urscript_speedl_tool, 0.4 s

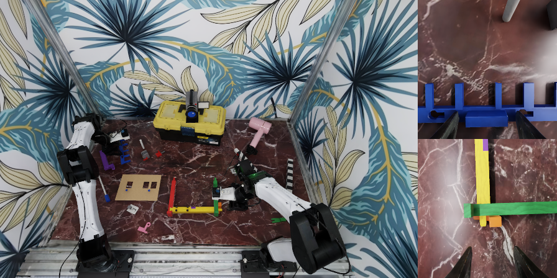R 97 832 312, -41 91 0, 1 0 100, 45. L -458 878 619, 38 92 14, 35 -1 -94, 64. Camera 898, 1 79 62, 100 -2 0

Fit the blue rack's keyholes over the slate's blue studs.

speedl(in_tool([0.000, 0.000, 0.000, 0.00, 0.00, 0.00]), a=5) # right
rq_move(127) # right
speedl(in_tool([0.000, 0.000, 0.000, 0.01, 0.00, -0.01]), a=5) # left
rq_move(167) # left
